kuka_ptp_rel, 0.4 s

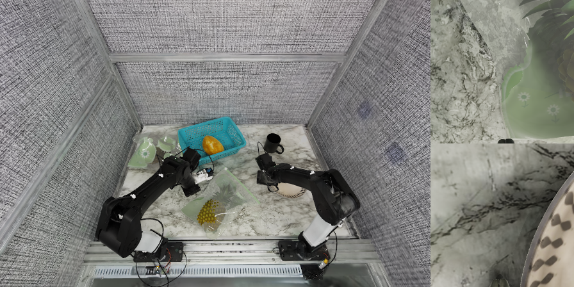R joints 24 100 52 -25 12 32, 330 -200 16, 36 -8 -93, -18 -98 2, 0. L joints -27 82 62 -62 6 35, 231 166 119, 8 -16 -98, -89 -46 0, 0. Camera -121 66 887, 63 0 -78, -1 -100 0

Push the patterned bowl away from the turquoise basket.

R: PTP_REL {A1 -6.58, A2 -3.81, A3 -4.33, A4 1.81, A5 -2.75, A6 -6.34}
L: PTP_REL {A1 0.00, A2 -0.12, A3 0.06, A4 -0.19, A5 0.00, A6 -0.02}
